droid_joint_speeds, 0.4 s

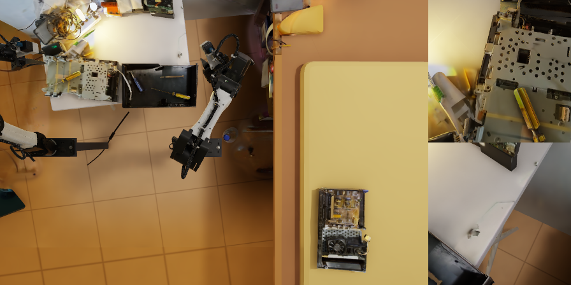R joints -29 81 56 -37 -49 -50, 337 -351 169, 64 51 -58, 59 -81 -5, 31. L joints 9 103 92 -84 43 95, 330 247 193, 5 -68 -73, -100 -10 2, 33. Camera 24 -369 1300, 0 -1 -100, 0 -100 1

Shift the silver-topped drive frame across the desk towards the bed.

[0.75, 0.64, 0.31, -0.20, -0.15, -0.66, 0.68, -0.11, 0.23, 0.11, 0.10, -0.34, 0.10, 0.65]
